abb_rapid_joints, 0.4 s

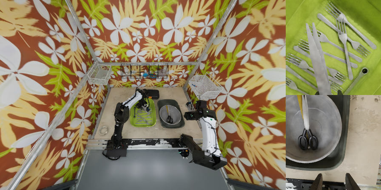R joints -17 55 64 -79 -8 -20, 185 -335 204, 36 3 -93, 8 -100 0, 35. L joints -34 121 110 -81 7 110, 320 68 115, -10 -7 -99, -60 80 0, 27. Camera -119 64 893, 63 0 -78, -1 -100 0
T_ROB_R: MoveAbsJ [-17.2,55.4,64.0,-78.8,-8.5,-20.5], vmax, fine, tool0;
T_ROB_R: g_MoveTo 34.6;
T_ROB_L: MoveAbsJ [-33.7,120.7,109.9,-81.3,6.6,109.9], vmax, fine, tool0;
T_ROB_L: g_MoveTo 26.9;

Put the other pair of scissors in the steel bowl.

T_ROB_R: g_MoveTo 34.3;
T_ROB_L: MoveAbsJ [-33.1,118.8,110.4,-84.1,6.6,109.9], vmax, fine, tool0;
T_ROB_L: g_MoveTo 0.0;
